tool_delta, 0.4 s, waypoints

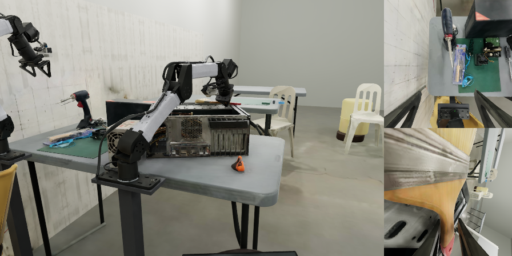R 176 208 1261, 24 69 69, 34 -72 61, 28. L -724 64 1235, 17 88 45, 93 1 -37, 92. Camera 393, 0 26 97, 100 0 0

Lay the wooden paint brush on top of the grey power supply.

R500497495501500501472 L500500500
